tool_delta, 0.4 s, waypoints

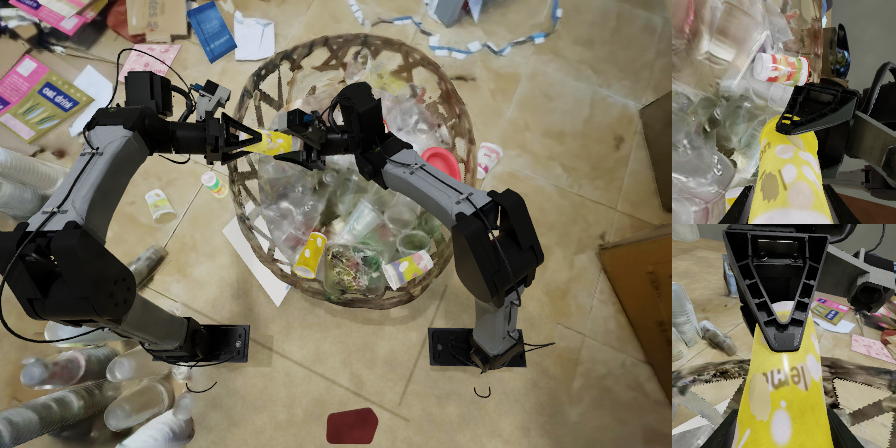R -118 583 318, -98 21 4, 1 -15 99, 50. L -165 564 314, 92 37 14, 38 -92 -5, 43. Camera 964, -1 97 25, 100 1 0

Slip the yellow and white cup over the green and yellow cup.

R500500500500500500529 L500499500501500500499
